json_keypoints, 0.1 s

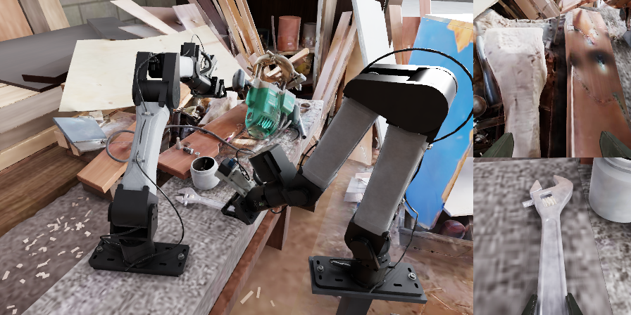R 154 63 24, 29 73 -62, 92 -39 -1, 22. L 657 168 117, 70 -38 -60, -36 -92 16, 71. Camera -402 -12 545, 83 8 -55, 10 -99 0
{"right": {"points": [118.8, -24.1, 98.0, 134.9, 71.3, 24.0, 173.3, 55.3, 23.4]}, "left": {"points": [572.5, 213.6, 189.4, 640.1, 126.3, 124.0, 672.9, 209.8, 109.7]}}

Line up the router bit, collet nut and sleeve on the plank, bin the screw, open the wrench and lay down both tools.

{"right": {"points": [119.9, -16.2, 96.9, 143.9, 77.5, 25.1, 162.6, 70.4, 25.0]}, "left": {"points": [584.7, 222.9, 171.2, 659.2, 151.0, 95.4, 686.5, 237.8, 94.3]}}
